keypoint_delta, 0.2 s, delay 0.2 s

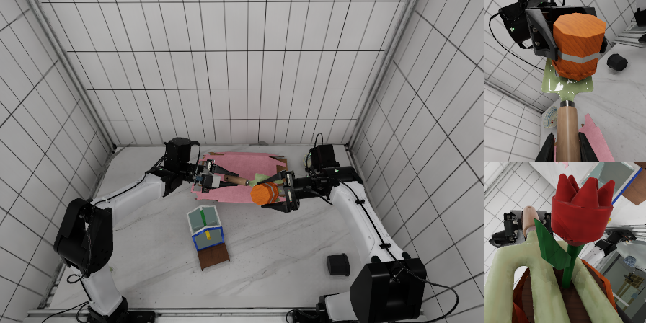R 57 601 402, -94 34 7, 18 64 -75, 62. L -34 634 476, 99 14 -8, -15 68 -72, 23. Camera 898, -1 75 66, 100 1 0

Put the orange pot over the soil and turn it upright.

R501500486513534486506497568 L503491487508468549496489505
